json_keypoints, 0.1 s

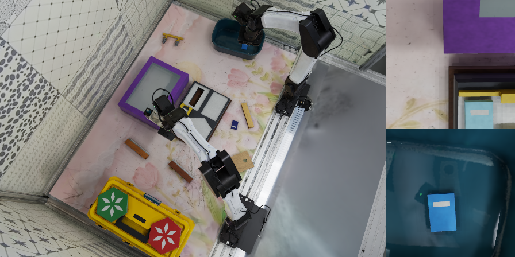R 282 -442 73, 6 -25 -97, -97 -25 0, 39. L 406 106 95, 25 -5 -97, -4 -100 4, 0. Camera 158 376 1189, 14 -28 -95, -89 -45 0
{"right": {"points": [274.2, -412.5, 189.1, 310.2, -434.8, 73.0, 253.1, -449.6, 73.1]}, "left": {"points": [376.2, 111.0, 211.0, 405.5, 95.5, 95.2, 406.3, 115.5, 94.5]}}

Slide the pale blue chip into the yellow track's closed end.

{"right": {"points": [274.2, -412.5, 189.1, 310.6, -434.7, 73.0, 252.7, -449.8, 73.1]}, "left": {"points": [379.3, 108.2, 198.8, 405.3, 94.0, 82.1, 406.3, 114.0, 81.6]}}
